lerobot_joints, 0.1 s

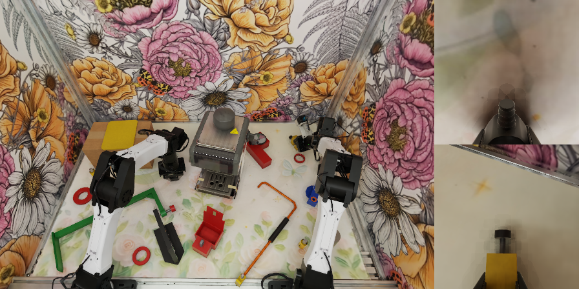R joints -16 140 106 -17 -25 -29, 597 -407 39, 67 24 -70, 35 -94 2, 22. L joints -22 134 106 -63 0 -36, 414 136 16, 0 0 -100, 23 -97 0, 33. Camera -124 -52 883, 64 1 -77, 1 -100 -1
{"right_j1.pos": -16.0, "right_j2.pos": 140.3, "right_j3.pos": 106.1, "right_j4.pos": -17.2, "right_j5.pos": -25.0, "right_j6.pos": -28.7, "right_grip.pos": 23, "left_j1.pos": -21.8, "left_j2.pos": 134.5, "left_j3.pos": 106.2, "left_j4.pos": -62.6, "left_j5.pos": -0.1, "left_j6.pos": -35.9, "left_grip.pos": 34}

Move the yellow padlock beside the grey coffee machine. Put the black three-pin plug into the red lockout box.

{"right_j1.pos": -15.4, "right_j2.pos": 133.7, "right_j3.pos": 103.4, "right_j4.pos": -21.0, "right_j5.pos": -23.8, "right_j6.pos": -28.2, "right_grip.pos": 16, "left_j1.pos": -22.2, "left_j2.pos": 128.9, "left_j3.pos": 108.9, "left_j4.pos": -71.0, "left_j5.pos": 0.3, "left_j6.pos": -37.7, "left_grip.pos": 28}
